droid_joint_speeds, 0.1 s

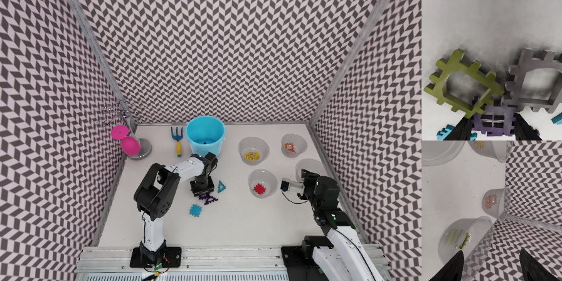R joints -2 37 22 -13 3 -89, 276 -319 157, 87 -8 -48, 48 -3 87, 64. L joints -32 110 71 -54 4 -49, 262 120 17, -12 -3 -99, 29 -96 -1, 48. Camera -103 74 892, 63 1 -78, 0 -100 -1

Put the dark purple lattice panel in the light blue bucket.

[0.00, 0.00, 0.00, 0.00, 0.00, 0.00, 0.32, -0.08, -0.10, 0.17, -0.17, -0.03, -0.05, 0.66]
